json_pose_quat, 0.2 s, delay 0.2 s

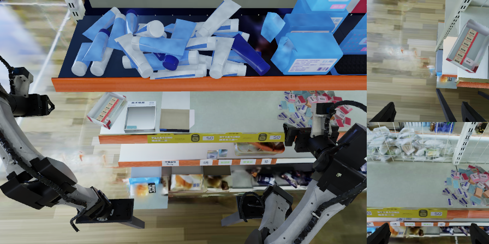R 188 -353 263, 86 -3 -50, -1 -100 5, 93. L 287 482 234, 50 2 -87, 7 -100 2, 76. Camera -111 25 824, 49 -3 -87, -3 -100 1
{"right": {"position": [0.188, -0.353, 0.263], "rotation": [0.024, 0.867, 0.008, 0.497], "gripper": 0.093}, "left": {"position": [0.287, 0.482, 0.234], "rotation": [0.002, 0.966, 0.037, 0.256], "gripper": 0.076}}

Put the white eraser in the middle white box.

{"left": {"position": [0.321, 0.456, 0.217], "rotation": [0.022, 0.930, 0.149, 0.336], "gripper": 0.045}}
